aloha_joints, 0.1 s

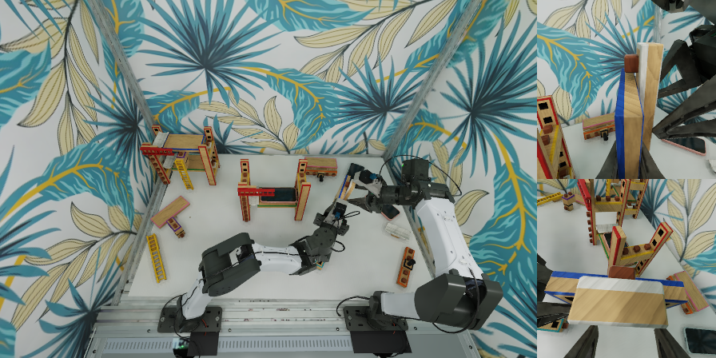R joints -10 77 77 -59 -51 -70, 321 -228 275, 44 71 -55, 90 -38 22, 53. L joints -71 118 73 54 -45 9, 295 -177 254, 90 -43 10, -43 -90 -3, 16. Camera -114 65 896, 62 -2 -78, -1 -100 2
[-1.242, 2.060, 1.282, 0.948, -0.784, 0.159, 0.17, -0.166, 1.347, 1.338, -1.027, -0.883, -1.216, 0.56]

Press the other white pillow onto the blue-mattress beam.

[-1.306, 1.953, 1.249, 0.744, -0.847, 0.429, 0.00, -0.243, 1.400, 1.437, -1.204, -0.787, -1.348, 0.57]
